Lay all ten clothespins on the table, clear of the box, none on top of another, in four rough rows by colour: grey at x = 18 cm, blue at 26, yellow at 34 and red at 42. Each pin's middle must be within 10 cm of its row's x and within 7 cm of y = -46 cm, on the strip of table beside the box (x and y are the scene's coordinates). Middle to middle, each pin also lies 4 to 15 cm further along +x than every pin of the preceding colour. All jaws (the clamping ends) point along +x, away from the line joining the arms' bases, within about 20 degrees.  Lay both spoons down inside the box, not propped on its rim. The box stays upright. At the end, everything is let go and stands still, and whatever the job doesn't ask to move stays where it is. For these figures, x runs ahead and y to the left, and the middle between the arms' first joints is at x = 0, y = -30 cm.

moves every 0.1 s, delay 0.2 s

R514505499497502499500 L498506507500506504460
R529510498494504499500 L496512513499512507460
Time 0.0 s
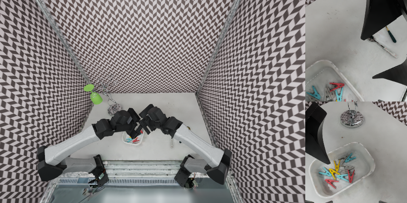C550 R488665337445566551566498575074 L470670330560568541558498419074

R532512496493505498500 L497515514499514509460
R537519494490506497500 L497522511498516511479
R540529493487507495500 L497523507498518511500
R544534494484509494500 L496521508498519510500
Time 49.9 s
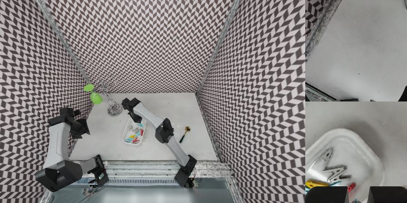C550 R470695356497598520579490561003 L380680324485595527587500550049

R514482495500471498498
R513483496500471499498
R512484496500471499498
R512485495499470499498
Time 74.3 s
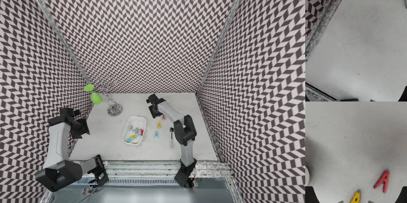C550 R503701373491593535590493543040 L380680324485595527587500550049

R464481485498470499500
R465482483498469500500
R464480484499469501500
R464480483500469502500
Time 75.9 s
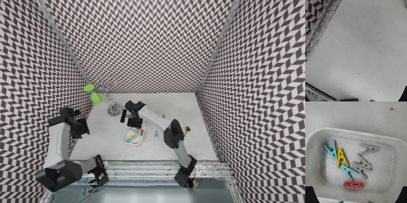C550 R468692346469595501501499600040 L380680324485595527587500550049

R485520483499484501500
R484516487500486502500
R486510490501489503500
R488509492501491502500
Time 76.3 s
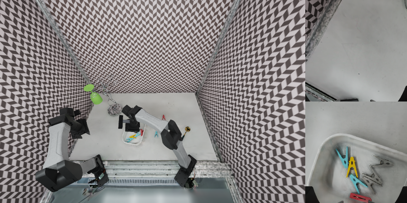C550 R463698341469595494485501599040 L380680324485595527587500550049

R490509492500492502500
R489509492500492502500
R490509492500493502500
R490509492500494501500
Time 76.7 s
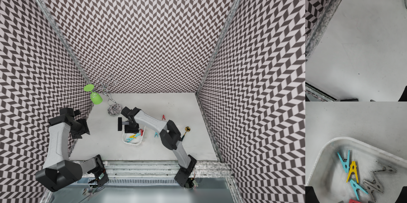C550 R461700341468594494480500598040 L380680324485595527587500550049

R491509492500495501500
R491510493500495501500
R492508493500495501500
R493506494500496501500
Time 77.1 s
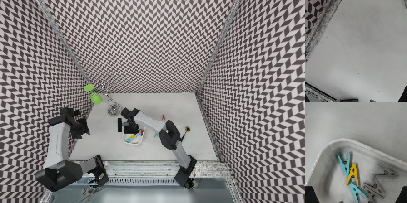C550 R460703340467594493478500598040 L380680324485595527587500550049

R493503494500496501500
R493502494500496501500
R493502494500496501500
R493501494500496501500
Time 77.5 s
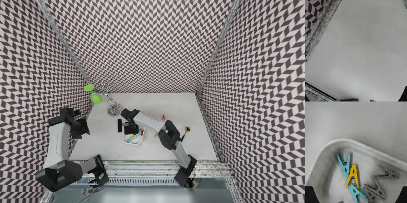C550 R460704340468594493478500598040 L380680324485595527587500550049

R494501495500496501500
R496500497500497501500
R498499499
hold
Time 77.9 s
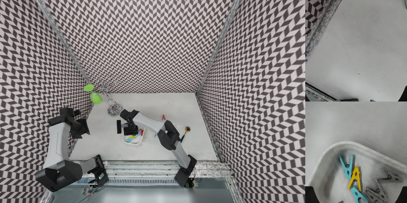C550 R459705339468594492475500597040 L380680324485595527587500550049

hold
hold
R499507502501504500510
R498514503502508499510
R500519500501510498500
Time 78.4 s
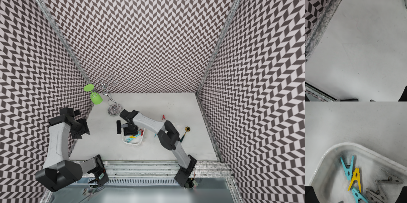C550 R458705339467594492474499597043 L380680324485595527587500550049

R502520498500510496500
R503516498499508496500
R503514499499507497500
R503511499500506498500
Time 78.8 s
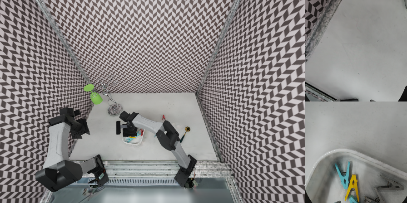C550 R455709339465593494479498598049 L380680324485595527587500550049

R503511498500506498500
R504509498500505497500
R503508498499504497500
R502509498499504498500
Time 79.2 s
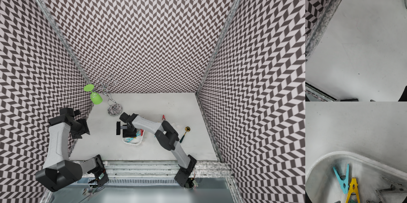C550 R455712339464593495482498598049 L380680324485595527587500550049

R501510498499504499500
R502507498499503498500
R504506498499503497500
R504504499499503498500
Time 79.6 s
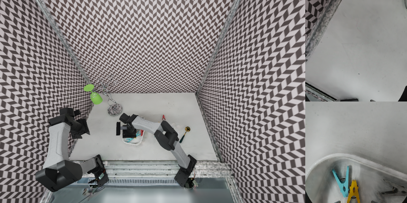C550 R454714338464593495483499599049 L380680324485595527587500550049

R504502500500503498500
R504502499500503498500
R504502500500503498500
R504502500
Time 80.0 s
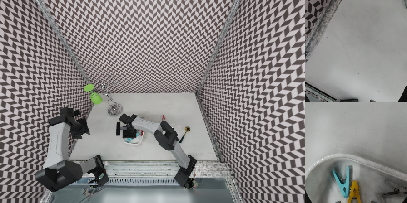C550 R454715338464593495483499599049 L380680324485595527587500550049

R503501500
R503501500
hold
hold
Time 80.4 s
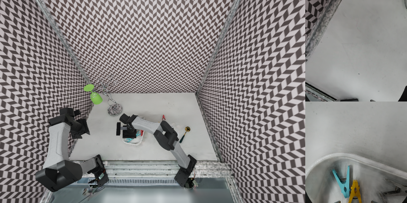C550 R454715338465593495485500599049 L380680324485595527587500550049

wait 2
R500503499
R500506499499500499500
R500507499
R499508500499500499500
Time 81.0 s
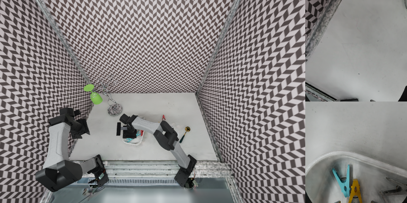C550 R455716338466594495486500599049 L380680324485595527587500550049

R499510501
R499510501
R498509501499500499500
R498506501
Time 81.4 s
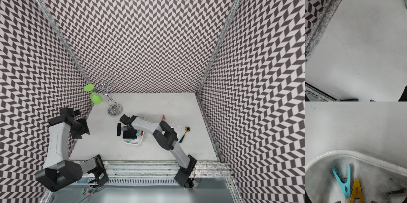C550 R456718337467594494486501599049 L380680324485595527587500550049

R497503502
R496499502
R496498502
R496498502
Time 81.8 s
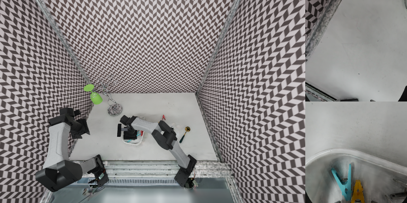C550 R456720337469595493486503599049 L380680324485595527587500550049

R496498502
R496498502
R496497503
R496496503
R497496503
R498498502
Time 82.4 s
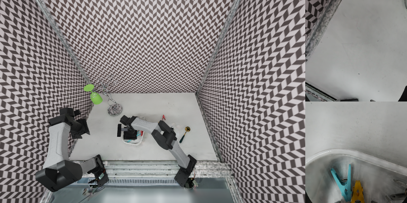C550 R456720337469595493486503599049 L380680324485595527587500550049

hold
hold
hold
R500500500500499500460
R500500500500499500460
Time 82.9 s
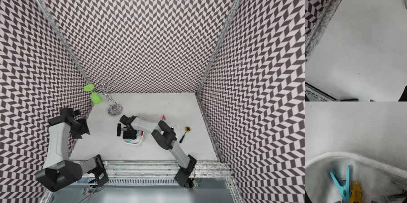C550 R455720338468595494486502599049 L380680324485595527587500550049

R500500500500500500467
R501500500500500500485
R501500500500500500487
R501500500500500500487
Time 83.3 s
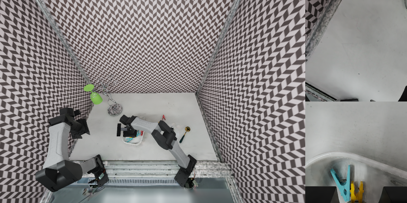C550 R455720338468595494486502599015 L380680324485595527587500550049

R501500500500500500487
R500484500502500503490
R500468501504500505490
R500454500505500508490
R500440500507500511490
R500438500507500512490
R503445499506500510490
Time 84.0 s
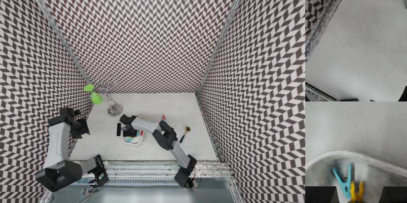C550 R455715338466594495486500599015 L380680324485595527587500550049

R505463497504500506490
R505475498503500504490
R504482498502500502490
R504484498
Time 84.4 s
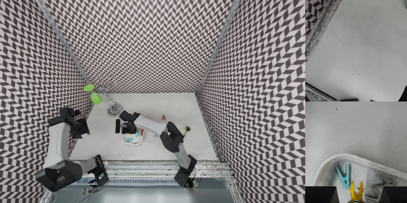C550 R454702338458591500486493599015 L380680324485595527587500550049

R503483498502500503490
R501483499502500504490
R501483499502500503490
R502483499502500503490
